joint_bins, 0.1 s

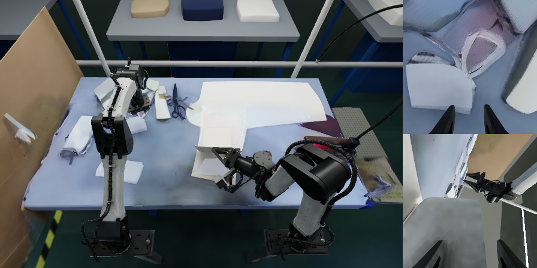R joints 32 107 20 83 -25 -113, 296 -30 113, 54 84 -7, -27 25 93, 61. L joints -2 148 144 -77 -6 -27, 530 305 67, 16 9 -98, 44 -90 -2, 33. Camera -105 40 825, 56 -2 -83, -1 -100 1

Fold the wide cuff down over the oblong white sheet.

136 126 125 129 144 139 168 128 128 128 128 128 128 91
